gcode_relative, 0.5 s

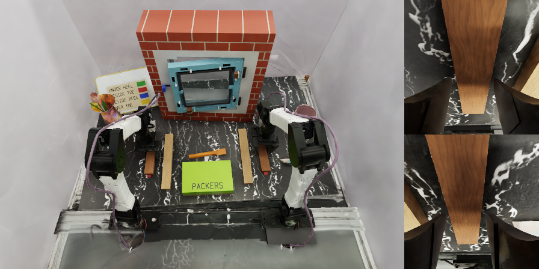R 301 -252 22, 2 0 -100, 2 -100 0, 55. L 293 272 16, 3 -2 -100, 2 -100 2, 56. Camera -179 -1 964, 52 3 -85, -1 -100 -4

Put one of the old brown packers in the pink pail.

T1 G91 G1 X0.8 Y0.1 Z3.5 A0.0 B-0.1 C0.0 S56.2
T2 G91 G1 X0.3 Y-0.2 Z2.7 A0.0 B0.0 C0.0 S56.2
